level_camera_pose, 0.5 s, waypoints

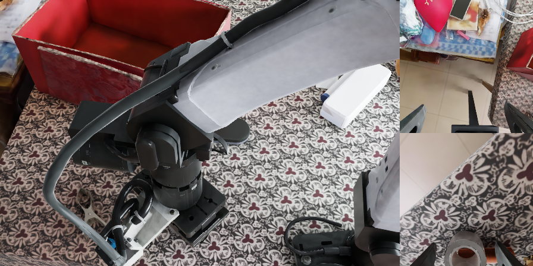R -25 536 234, 1 100 -1, -71 1 70, 65. L -464 254 401, -6 88 47, 100 1 10, 92. Camera 555, 0 82 58, 100 0 0
R494634309501600499429501570065 L384563350494588547600501510092

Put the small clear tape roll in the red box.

R494634309502600500428502569000
